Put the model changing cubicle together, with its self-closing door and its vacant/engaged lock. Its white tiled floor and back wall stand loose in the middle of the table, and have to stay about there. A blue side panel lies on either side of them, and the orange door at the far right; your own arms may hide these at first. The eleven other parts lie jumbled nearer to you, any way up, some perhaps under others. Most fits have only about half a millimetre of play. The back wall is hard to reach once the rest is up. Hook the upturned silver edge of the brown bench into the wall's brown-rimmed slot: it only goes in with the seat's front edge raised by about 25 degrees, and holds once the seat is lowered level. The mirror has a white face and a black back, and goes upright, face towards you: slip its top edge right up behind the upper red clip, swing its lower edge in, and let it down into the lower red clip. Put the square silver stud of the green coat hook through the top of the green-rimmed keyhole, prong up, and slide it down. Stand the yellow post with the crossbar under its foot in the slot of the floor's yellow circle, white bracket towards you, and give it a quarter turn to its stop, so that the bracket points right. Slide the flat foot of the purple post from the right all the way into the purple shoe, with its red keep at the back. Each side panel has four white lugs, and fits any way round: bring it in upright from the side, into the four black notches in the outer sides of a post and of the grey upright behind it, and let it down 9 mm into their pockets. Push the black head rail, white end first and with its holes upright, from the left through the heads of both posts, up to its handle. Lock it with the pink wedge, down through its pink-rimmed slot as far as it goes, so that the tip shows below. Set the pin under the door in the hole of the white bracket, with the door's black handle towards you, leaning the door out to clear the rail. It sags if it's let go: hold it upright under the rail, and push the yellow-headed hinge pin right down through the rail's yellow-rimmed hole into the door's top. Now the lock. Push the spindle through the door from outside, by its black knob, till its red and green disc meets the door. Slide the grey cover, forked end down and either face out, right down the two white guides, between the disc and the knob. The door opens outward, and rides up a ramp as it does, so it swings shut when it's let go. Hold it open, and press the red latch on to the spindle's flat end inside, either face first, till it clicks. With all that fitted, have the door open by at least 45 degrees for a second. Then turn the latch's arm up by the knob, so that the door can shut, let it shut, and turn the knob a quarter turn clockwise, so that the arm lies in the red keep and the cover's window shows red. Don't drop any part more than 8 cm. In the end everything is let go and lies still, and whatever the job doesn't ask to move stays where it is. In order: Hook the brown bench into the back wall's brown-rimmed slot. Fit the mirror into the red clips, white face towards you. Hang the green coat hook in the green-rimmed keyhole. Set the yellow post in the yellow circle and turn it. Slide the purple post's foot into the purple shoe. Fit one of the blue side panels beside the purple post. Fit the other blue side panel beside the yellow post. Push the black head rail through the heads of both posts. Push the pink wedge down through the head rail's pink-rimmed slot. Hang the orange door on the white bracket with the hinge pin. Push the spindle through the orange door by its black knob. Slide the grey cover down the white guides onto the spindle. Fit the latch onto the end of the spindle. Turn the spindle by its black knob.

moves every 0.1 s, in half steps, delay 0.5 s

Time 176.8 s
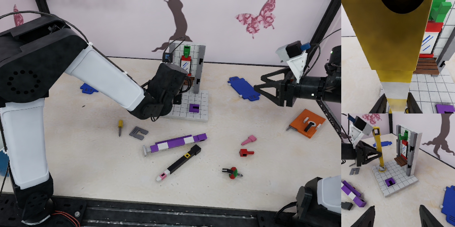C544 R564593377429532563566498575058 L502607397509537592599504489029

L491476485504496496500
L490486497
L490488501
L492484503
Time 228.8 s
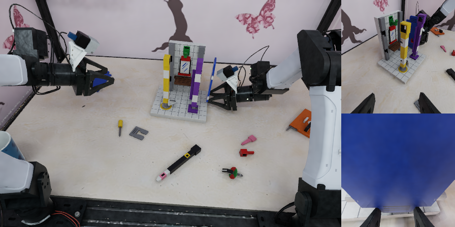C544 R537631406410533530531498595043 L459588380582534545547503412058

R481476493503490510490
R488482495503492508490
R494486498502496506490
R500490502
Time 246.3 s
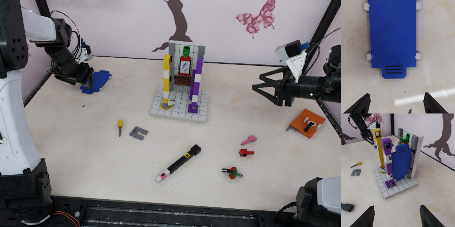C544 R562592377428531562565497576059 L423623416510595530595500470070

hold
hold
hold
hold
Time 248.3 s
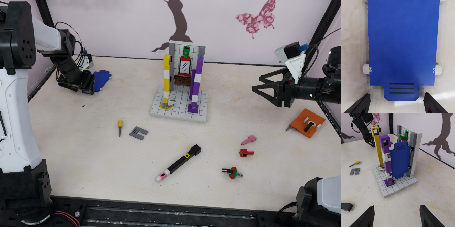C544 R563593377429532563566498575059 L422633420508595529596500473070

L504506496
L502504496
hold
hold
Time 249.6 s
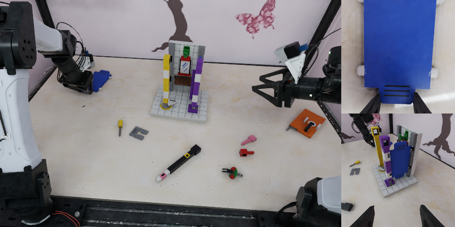C544 R563593377429532563566498575059 L423634421509595530596500472044

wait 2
L502496496
L501492492496500500490
L503474488494498498490
L503458484492498499490
L515436483489490489490
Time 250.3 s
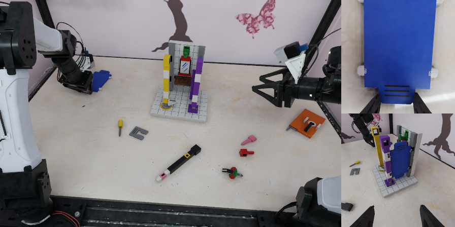C544 R563593377429532563566498575059 L423634421509595530596500472044

L525416484490484481490
L562398495485464459490
L595386505479446441490
L627382508466430426490
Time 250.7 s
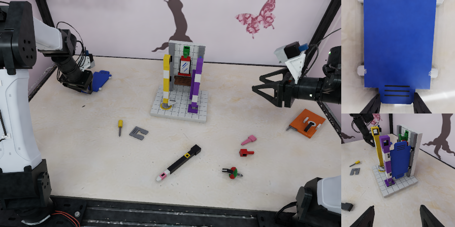C544 R563593377429532563566498575059 L423633420509596528596499472044

L644396501451422416490
L645418483433420413490
L642428469421420416490
L636424463412424421490
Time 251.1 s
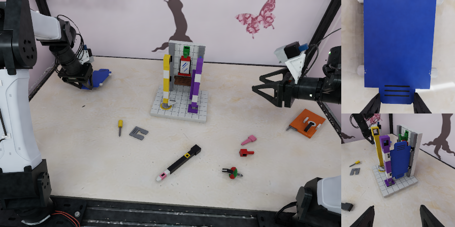C544 R563593377429532563566498575059 L427624419516596521598487482044

L634414464408426425490
L627414462402432429490
L621418457395436434490
L613424459389442438490
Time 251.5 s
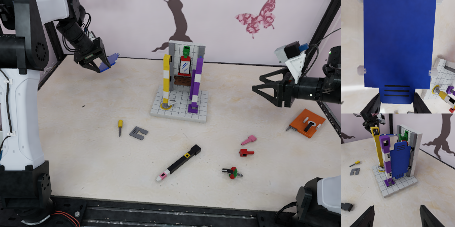C544 R563593377429532563566498575059 L446608423544588515587454519043

L607426460387446443490
L598434466396456450490
L590440471406464457490
L579454482433476467490
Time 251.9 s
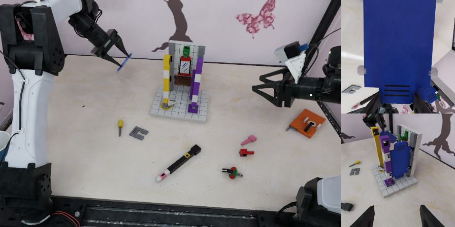C544 R563593377429532563566498575059 L464599421569573502555446564043

L567468487456484477490
L547480488473490484490
L533484485485494489490
L517466489495496488490
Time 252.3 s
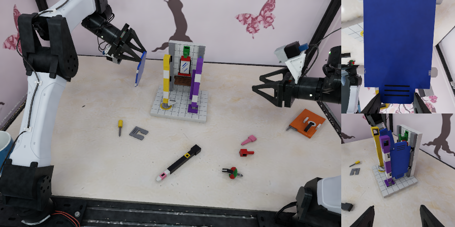C544 R563593377429532563566498575059 L480593417584553491526474593043

L508446493503498488490
L504436496507498487490
L502436494507498487490
L501442492505498490490
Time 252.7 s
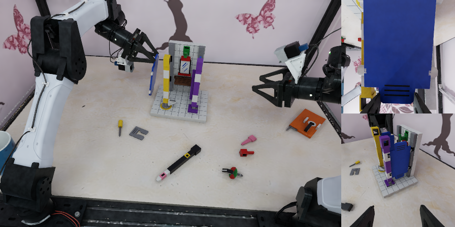C544 R563593377429532563566498575059 L490595414588545485519497598043

L501442492503498490490
L501448492503498490490
L500466496501498492490
L498486498
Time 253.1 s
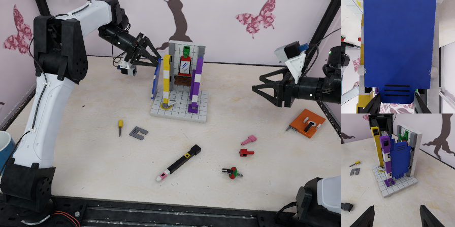C544 R563593377429532563566498575060 L491597414588544484518499598043

L496506500
L496516502
L498512502
L500506504
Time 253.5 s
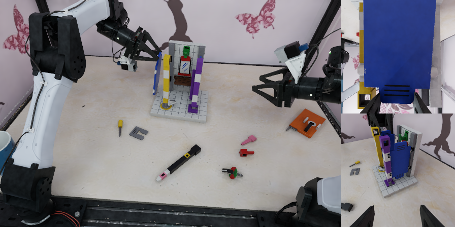C544 R563593377429532563566498575060 L492590413590541486518495598043

L500506502
L500506502
L500506502
L500506502
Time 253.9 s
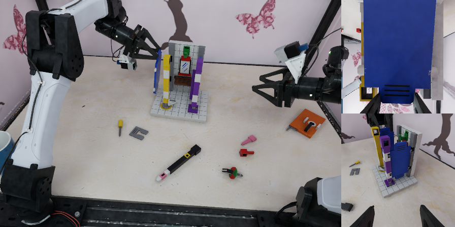C544 R563593377429532563566498575060 L492589413591540486517496598043

L500506502
L500506502
L504502502498500502490
L508500503494498500490
L520498502
L530502502
L530504498
L529506492
L519506492
L510494495
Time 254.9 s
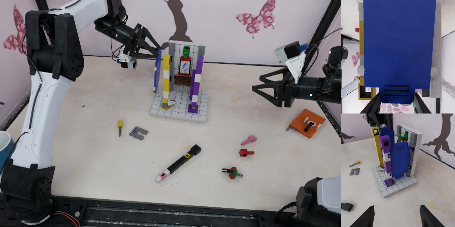C544 R563593377429532563566498575060 L492588413591539487516496599043

L506480498
L506480496
L504480496
L504480494
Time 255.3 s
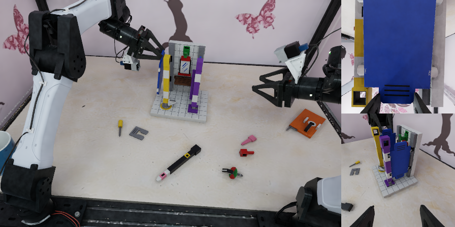C544 R563593377429532563566498575060 L495591413591539486516500599043

L504482494
L504484496
L502494498
hold
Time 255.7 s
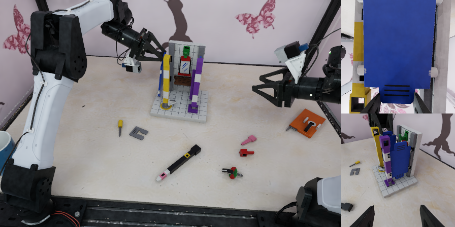C544 R563593377429532563566498575060 L496591413591539485516501599043

L500508500
L500508500
L500506500
L500506500
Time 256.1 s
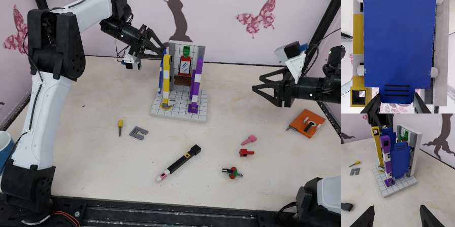C544 R563593377429532563566498575060 L496588413591539487515498599043

L500506500
L500506500
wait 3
L504502500
L506502498
L506502498
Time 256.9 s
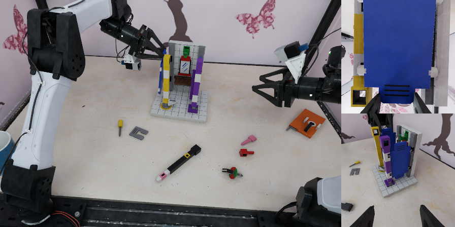C544 R563593377429532563566498575060 L496589412591539486515499599043

L504498498
L500492500
L498490500
L498490500
L498490500
L498490500
L498490500
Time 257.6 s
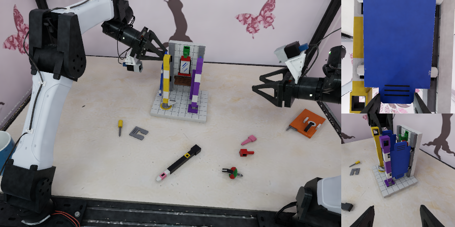C544 R563593377429532563566498575060 L497590412591539486516500599043

L500494500
hold
hold
hold
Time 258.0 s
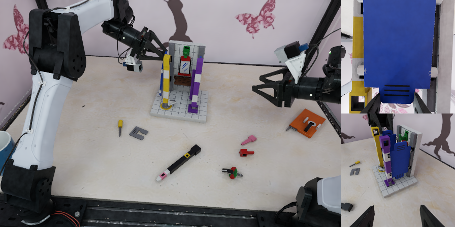C544 R563593377429532563566498575060 L497590412591539486516500599043

hold
L502500502
L504500502
L508498501
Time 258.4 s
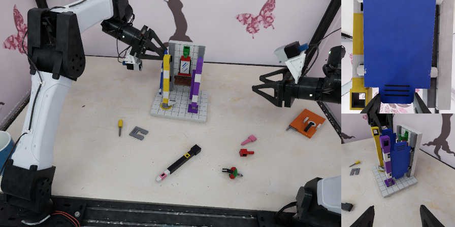C544 R563593377429532563566498575060 L497589412591539486515499599043

L514498501
L516498499
L516500497
L510500497
L506500500
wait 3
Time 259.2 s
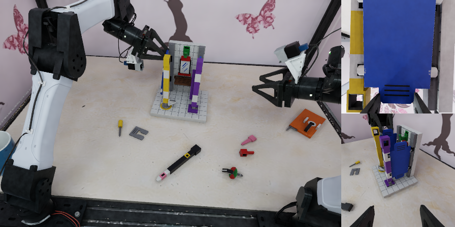C544 R563593377429532563566498575060 L498589412591540486515499599043

L506496504502500494490
L515490509503498488490
L508496503499498482490
L502498498496500476490
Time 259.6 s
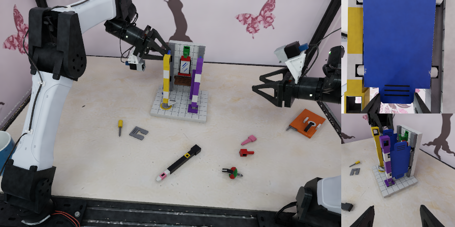C544 R563593377429532563566498575060 L499589412591539486516499599043

L502498500496502478490
L504498500497502484490
L502498502497502488490
L500498500497502490490
L500496500497502492490
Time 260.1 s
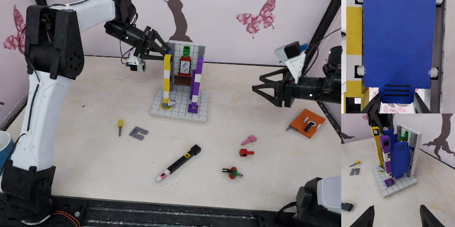C544 R563593377429532563566498575060 L500589411592537487514499599043

L500496500497502492490
L500496500497502492490
L502498500498502494490
L502498498
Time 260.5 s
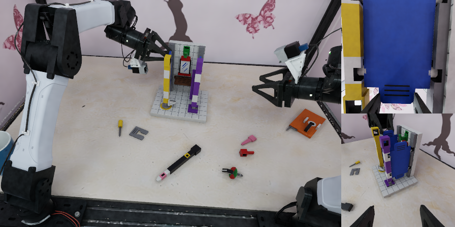C544 R563593377429532563566498575060 L500589411594532487514499599043

hold
L504502498
L504508500500500500509
L504512502500498504500
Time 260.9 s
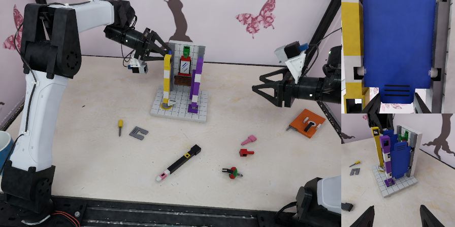C544 R563593377429532563566498575060 L500589411594531487514499599043

L502518504500498506500
L502520504503498510500
L502520502503498510500
L502524500501498510500
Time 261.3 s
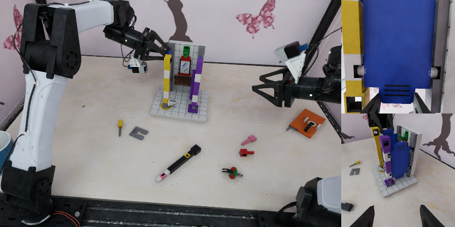C544 R563593377429532563566498575060 L500589411594530487514499599043

L502524500501498510500
L502524502501498510500
L500524502501498512500
L500524502501498512500
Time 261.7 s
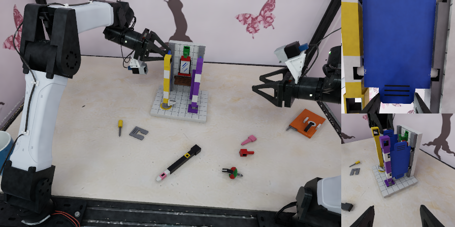C544 R563593377429532563566498575060 L500589412595529487514499599044

L500524500501498512500
L500524502501498512500
L500524502501498512500
L500522502501498512500
